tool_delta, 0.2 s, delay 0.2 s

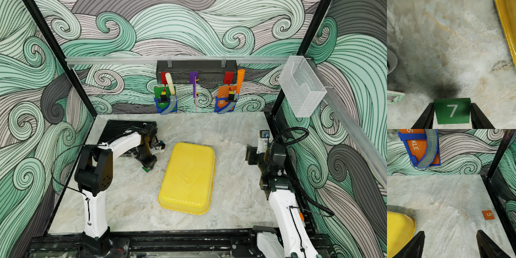R 266 675 467, -1 42 91, 100 -1 1, 62. L -235 873 486, -1 100 -4, 71 -2 -71, 42. Camera 908, 0 77 64, 100 0 0

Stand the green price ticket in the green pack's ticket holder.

R500500500500500500501 L503500479502504500458
